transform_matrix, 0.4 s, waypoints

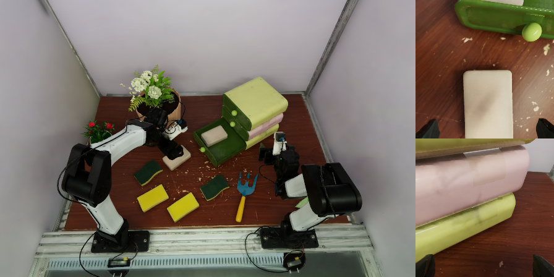R 356 -296 93, 94 0 -34, 1 -100 4, 89. L 356 123 94, 25 -36 -90, -78 -62 4, 87. Camera -157 -12 920, 56 -1 -83, -2 -100 -1
right matrix: 0.336 0.011 0.942 0.356 0.040 -0.999 -0.003 -0.296 0.941 0.039 -0.336 0.093; gripper: 0.089
left matrix: 0.573 -0.781 0.248 0.356 -0.692 -0.623 -0.364 0.123 0.439 0.037 -0.898 0.094; gripper: 0.087

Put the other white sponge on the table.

right matrix: 0.335 0.011 0.942 0.356 0.040 -0.999 -0.003 -0.296 0.941 0.039 -0.335 0.093
left matrix: 0.490 -0.806 0.333 0.422 -0.715 -0.590 -0.375 -0.009 0.499 -0.055 -0.865 0.117; gripper: 0.082
